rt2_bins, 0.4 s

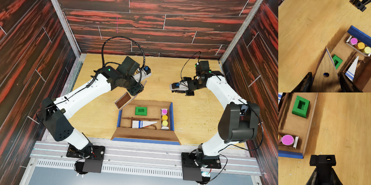R 346 -172 166, 22 59 -78, 90 18 39, 20. L 300 43 236, 40 -42 -82, -79 -61 -7, 46. Camera -159 16 883, 55 3 -84, 7 -100 1

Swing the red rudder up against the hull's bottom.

0 120 97 124 101 144 113 238 111 113 110 149 141 101 176
